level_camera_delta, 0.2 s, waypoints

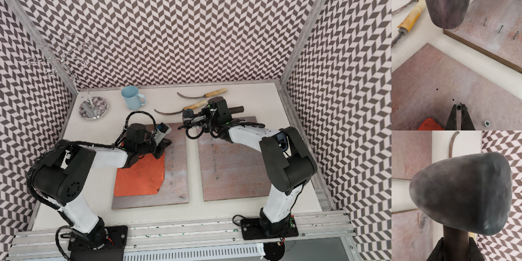R 17 724 546, -44 59 68, -11 -79 61, 24. L -126 791 451, 66 56 51, 63 -3 -78, 5. Camera 847, -1 84 54, 100 1 0

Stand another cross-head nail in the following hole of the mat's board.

R500500500500500500476 L503504510501501501495
